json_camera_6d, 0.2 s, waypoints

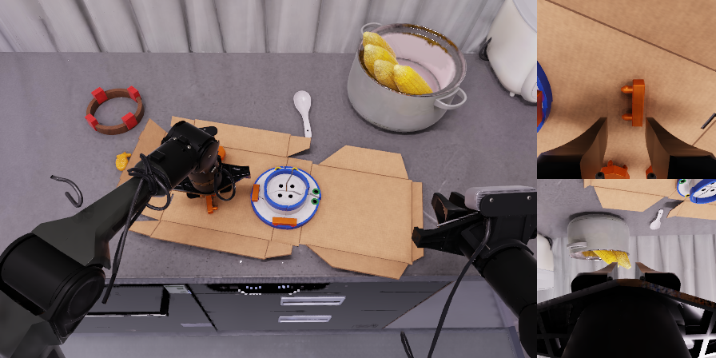R 263 34 545, -12 -52 85, -99 6 -10, 20. L -117 24 769, -2 33 94, -98 17 -8, 35. Camera 711, 0 -52 -85
{"right": {"position": [0.263, 0.034, 0.545], "rotation": [-0.005, 0.855, 0.519, -0.993, 0.056, -0.102], "gripper": 0.020}, "left": {"position": [-0.117, 0.024, 0.769], "rotation": [0.181, 0.928, -0.326, -0.983, 0.165, -0.076], "gripper": 0.035}}

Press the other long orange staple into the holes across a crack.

{"right": {"position": [0.323, 0.049, 0.564], "rotation": [-0.075, 0.822, 0.564, -0.991, -0.126, 0.052], "gripper": 0.019}, "left": {"position": [-0.126, 0.031, 0.752], "rotation": [0.189, 0.918, -0.349, -0.981, 0.165, -0.099], "gripper": 0.034}}
